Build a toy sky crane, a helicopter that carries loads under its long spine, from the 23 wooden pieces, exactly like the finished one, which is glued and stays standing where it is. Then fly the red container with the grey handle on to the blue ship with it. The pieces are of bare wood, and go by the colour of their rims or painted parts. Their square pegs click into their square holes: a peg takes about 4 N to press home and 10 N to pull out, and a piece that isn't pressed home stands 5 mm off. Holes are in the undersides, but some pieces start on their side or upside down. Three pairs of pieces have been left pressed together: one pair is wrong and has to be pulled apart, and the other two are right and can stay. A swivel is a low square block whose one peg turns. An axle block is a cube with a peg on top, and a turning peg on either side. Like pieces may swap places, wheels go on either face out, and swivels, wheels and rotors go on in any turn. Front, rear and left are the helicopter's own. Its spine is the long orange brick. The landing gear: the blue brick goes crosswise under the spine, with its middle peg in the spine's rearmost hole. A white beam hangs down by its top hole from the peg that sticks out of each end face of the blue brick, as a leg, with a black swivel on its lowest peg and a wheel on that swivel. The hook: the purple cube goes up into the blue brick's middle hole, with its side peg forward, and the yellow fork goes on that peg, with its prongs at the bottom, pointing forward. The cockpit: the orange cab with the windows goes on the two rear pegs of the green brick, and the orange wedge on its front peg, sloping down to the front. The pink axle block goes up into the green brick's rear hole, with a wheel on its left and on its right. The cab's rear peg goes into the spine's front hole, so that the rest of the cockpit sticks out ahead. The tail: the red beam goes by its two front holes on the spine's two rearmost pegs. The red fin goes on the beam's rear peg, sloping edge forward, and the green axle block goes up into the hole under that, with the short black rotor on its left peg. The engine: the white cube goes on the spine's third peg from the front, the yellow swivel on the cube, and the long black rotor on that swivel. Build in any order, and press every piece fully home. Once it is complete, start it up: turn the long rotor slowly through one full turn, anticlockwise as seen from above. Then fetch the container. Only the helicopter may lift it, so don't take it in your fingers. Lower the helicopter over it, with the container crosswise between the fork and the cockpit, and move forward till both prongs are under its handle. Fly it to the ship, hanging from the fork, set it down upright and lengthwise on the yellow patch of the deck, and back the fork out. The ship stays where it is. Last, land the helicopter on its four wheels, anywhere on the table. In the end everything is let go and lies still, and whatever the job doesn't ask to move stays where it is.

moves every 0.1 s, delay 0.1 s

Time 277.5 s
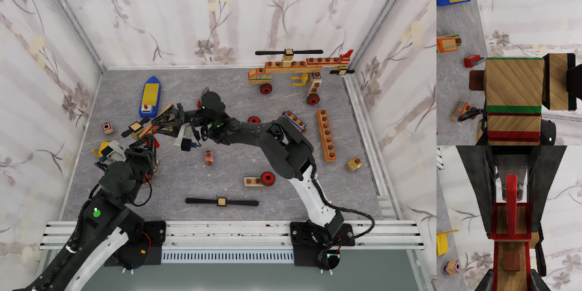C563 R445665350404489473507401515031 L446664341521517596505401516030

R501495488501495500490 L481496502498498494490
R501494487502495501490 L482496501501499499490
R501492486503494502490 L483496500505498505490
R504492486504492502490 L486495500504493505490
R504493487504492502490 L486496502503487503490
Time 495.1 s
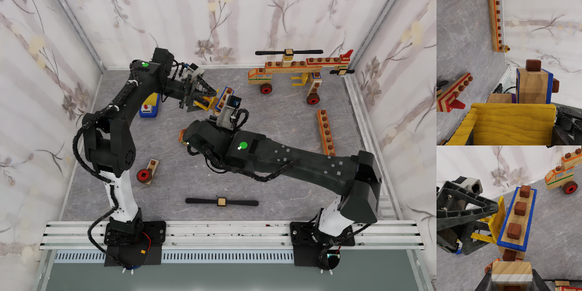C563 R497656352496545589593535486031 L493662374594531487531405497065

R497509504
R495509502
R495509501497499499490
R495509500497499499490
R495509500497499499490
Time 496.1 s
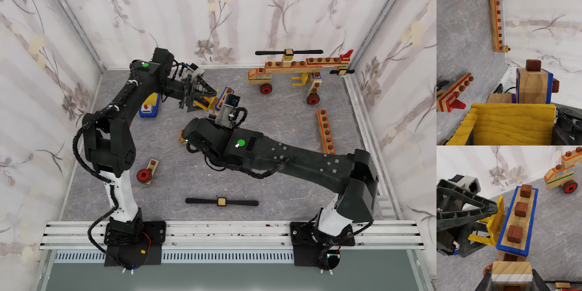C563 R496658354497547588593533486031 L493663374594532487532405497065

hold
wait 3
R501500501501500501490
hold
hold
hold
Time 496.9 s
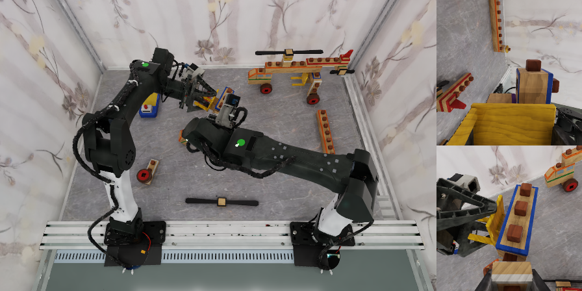C563 R496658354497547588593534485031 L493663374594532487532405497065

hold
R501502500
R502502500
R502500499
R501498499
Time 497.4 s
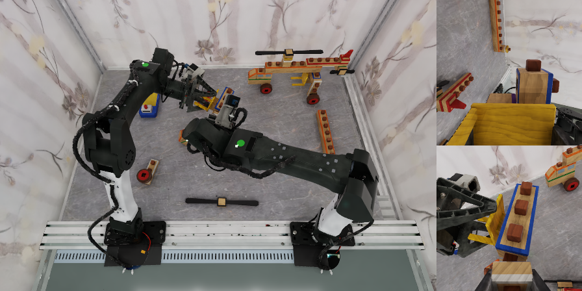C563 R496659354497547588593535485031 L493663374594532487532405497065

R501497499
R501497499
R501497500
R501497499
R501497500
R501498500
hold
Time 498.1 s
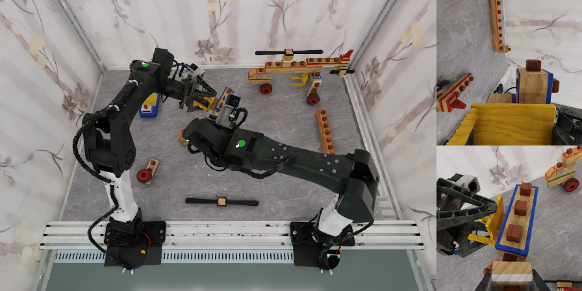C563 R496658354496547588593535486031 L493663374594532487532405497065

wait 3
R499501500
R498502501
R497502501
R496503502
R495503502
R494504503
R493505504
R492506505
R493506506
R494506506
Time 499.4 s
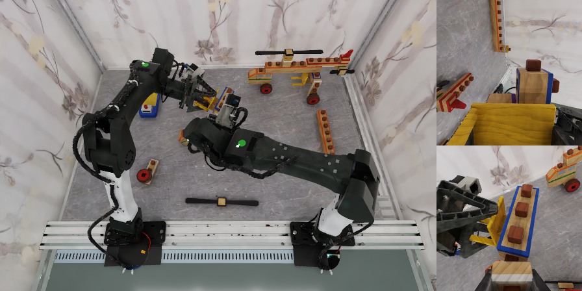C563 R496658354496546589592536486031 L493663374594532487532405497065

R493507505
R493507504
R493507504
R493507504
R494506504
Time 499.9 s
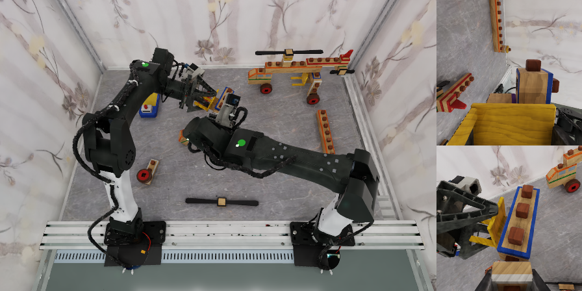C563 R496659355496546589593535486031 L492663374594532487532405496065

R496502503
R497500501 L501498498
L502498498
L501498498
L501498498
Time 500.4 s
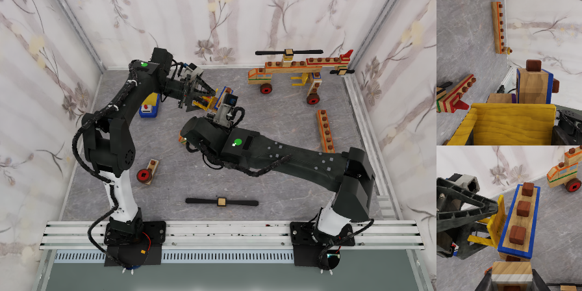C563 R495659356497546589593535485031 L492663375594533488533406497065

L501498498
L501498498
L501498498
R500500501500502499490 L501498499
R500500501502505499490 L500498499
R501500502504509498490
R504500501506514498490 L502498499
R507500502508518496490 L503498498
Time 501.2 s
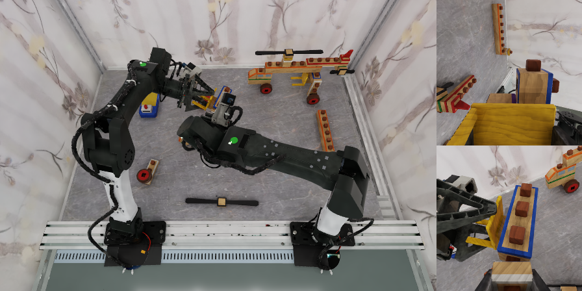C563 R494659357502545589593533481031 L491663375594533489533406497065

R508499501509520496490 L504498497
R509499501510521495490 L504499497
R510499501510522495490 L504499497
R514499504509517496490 L505497492498502498490
R519499507508513496490 L506495487496503498490
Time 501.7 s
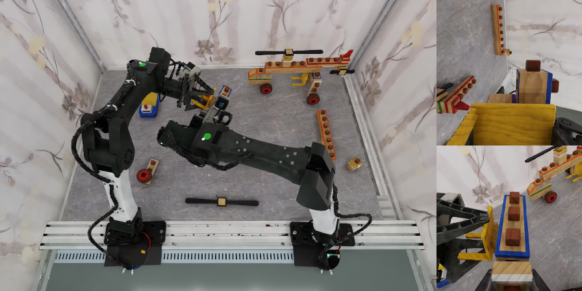C563 R493659358523538590588531464031 L490663376594532490532405496065

R519498507506508497490 L507494484496504497490
R516498507505506496490 L505493483495504497490
R514498508504508496490 L503493485496503497490
R513497508503511497490 L503493487496503497490
R513498508506509496490 L503493489497502497490
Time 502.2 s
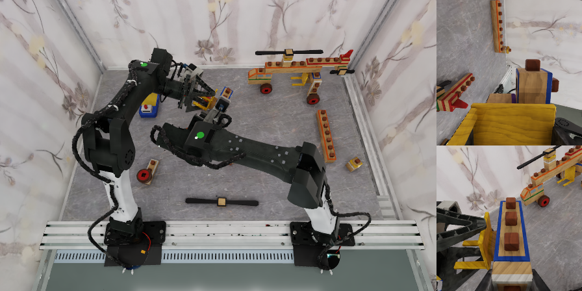C563 R495659357530536588586530459031 L491663374594532488532405497065

R514499508510505495490 L503493488497502497490
R515499507510499495490 L504493488497503497490
R515498507507495497490 L504493487496503497490
R513495508501496499490 L502492487494502497490
R510494509495499501490 L500492489494501498490
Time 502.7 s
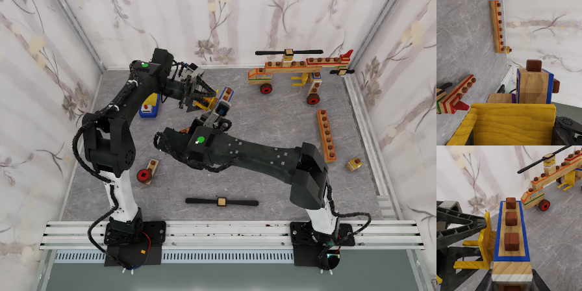C563 R496660357527531591588531464031 L492663374594532487531405495065

R509495510495506501490 L500492490494501498490
R510496510496511500490 L501492490495501498490
R511499510503512498490 L502493491498502498490
R513501509509512496490 L504494490
R515501508512506496490 L505494489499503498490
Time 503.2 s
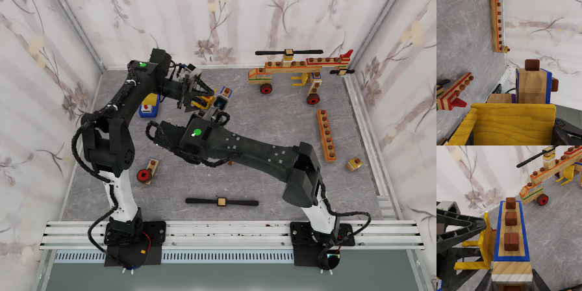C563 R494659357530537588586530458031 L491663374594531487531405499065

R515501509513501495490 L505494490499502498490
R515500510508501497490 L504494490498502498490
R514496510501502500490 L503493491497502498490
R509496508 L501494496498500499490
R507496505499502500490 L500496499499500500490
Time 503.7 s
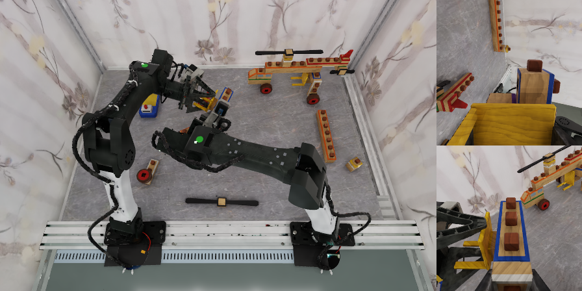C563 R495660357528533590587531461031 L492663374594531487531405497065

R505498503 L500497501500499501490
R503499501501501500490 L499499504
R502499500 L499499506502499502490
R500500499 L498500509503498502490
R499501497501500500490 L498502511504498503490
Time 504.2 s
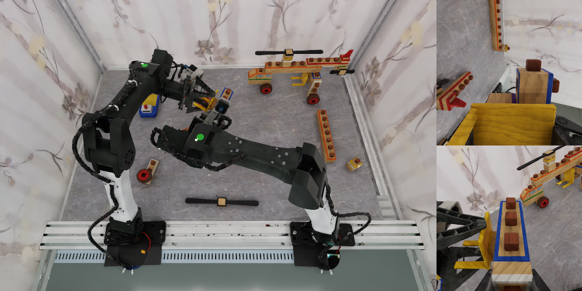C563 R495659356528534590587530461031 L492663373594531486531405498065

R498503496 L498504512504497503490
R499503497 L498504512504497503490
R500503498 L498504512504498503490
R500503498 L498504512505498503490
R500503499 L498504512505498503490
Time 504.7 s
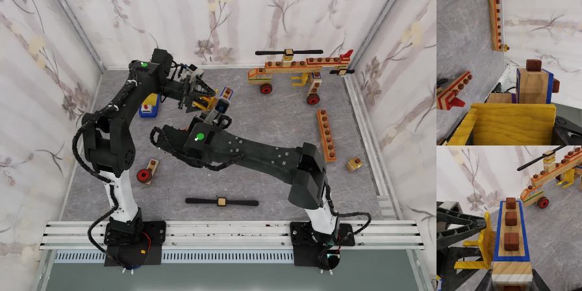C563 R495659356528534590587530461031 L492662373594531486531405499065

R500504498 L498505511505498502490
R500504498 L498506511504498502490
R500504498 L498506510504498502490
R500504498 L498505509504498502490
R500503498 L498505509503498502490
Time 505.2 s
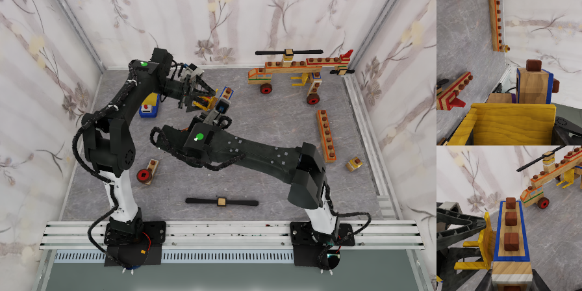C563 R495659357529534590586532460031 L492662374594531487531405498065

R500503497 L498505508503498502490
R500502497 L498504507502498501490
R500502497 L498504507
R499502497 L497504506
R498502496 L498504504
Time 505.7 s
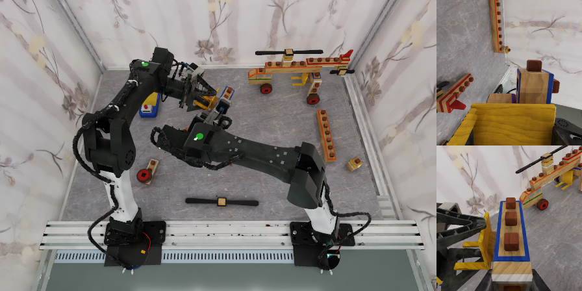C563 R496659357530532590586532460031 L493662374594532487532405497065

R498502496 L498504504
R498502496 L498504504
R498502496 L498504504
R498502496 L498504504
R498501496 L498504504
R498501496 L498504504
R498502496 L498504504
R498502496 L498504504
R498501496 L498504504
R499501498499499500490 L499502502
R500500500500500500490 L500500500500500500490
L500500500500500500520
L499500500500500500520
L499499500500500500518
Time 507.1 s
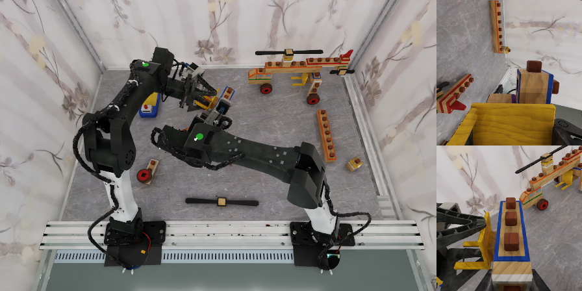C563 R495660357529533590586532460031 L493662375594532488531405496074

R504496504 L498501496
R506495506502502498490 L499500495
R506495506502502498490 L498500494
R505495505502502498490 L498500494
R504495504 L499500494
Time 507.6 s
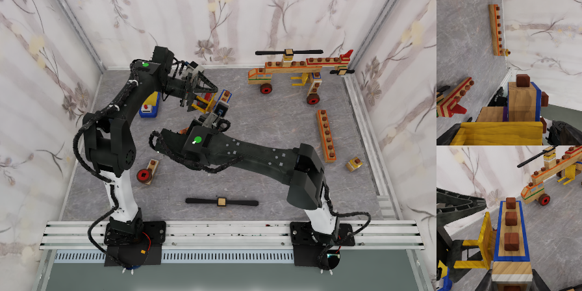C563 R494661355528534590586532461031 L493662376594532489531405496084

R504495504 L499500495
R503494503 L487496497
R502493502 L476491500
R501493501 L464488501
R500494500 L458489497
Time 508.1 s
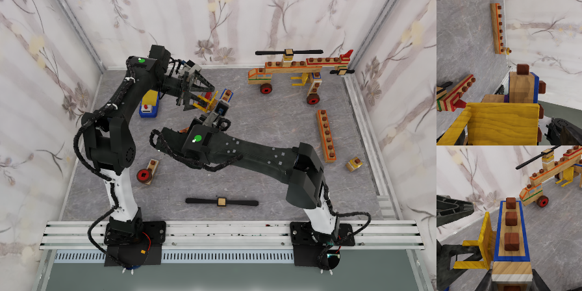C563 R495660356529534590586531460031 L487660378594533490533406494084

R500496500 L464493479497502499500
R500496500 L473496462495503499500
R500498500 L481506453495504503474
L484511451496504508474
L483518459499505515485
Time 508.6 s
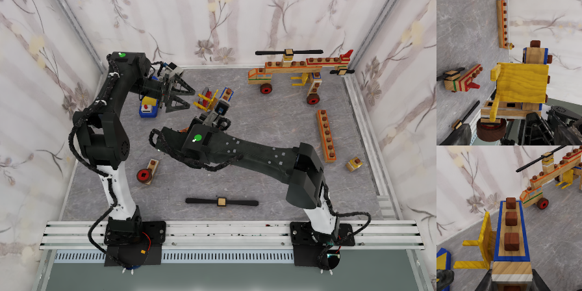C563 R495659356530533590586531460031 L475661370593534487534406498059

L480528467500505521500
L485525478500504518500
L481532479498504520500
L478534479499505523500
L481527482500504519500
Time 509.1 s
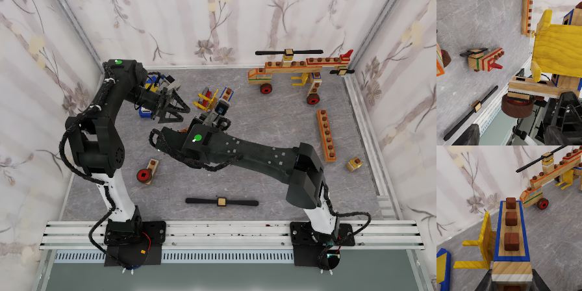C563 R495659356530532590586531460031 L469670362584552482552415497058

L477528481501505521500
L474530480501505523500
L477525482500504519500
L474527481500505521500
L470529480500505523500
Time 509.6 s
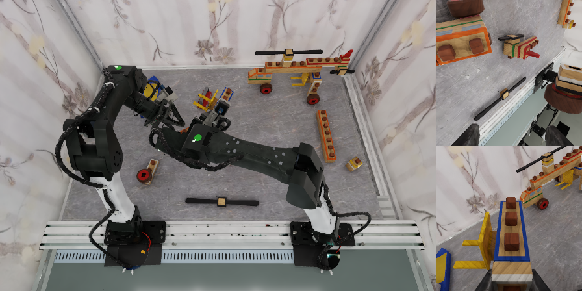C563 R495659356530532590586531460031 L463680357570568478568427493058

L467534478499506527500
L465534479499507529500
L465534483499507530500
L466534484499506530500
L465532486499506531500
